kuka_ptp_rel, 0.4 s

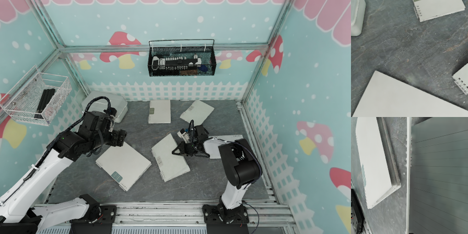R joints 19 99 46 -7 -53 21, 284 -66 75, 3 85 -53, 23 -52 -82, 2. L joints -31 63 72 -56 -15 -10, 277 191 279, 68 -12 -72, -23 -97 -6, 85. Camera -130 -79 882, 64 1 -77, 0 -100 -1

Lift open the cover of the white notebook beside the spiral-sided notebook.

R: PTP_REL {A1 -0.54, A2 -3.45, A3 -7.32, A4 18.93, A5 13.67, A6 21.35}
R: GRIP(0.0)
L: GRIP(85.5)
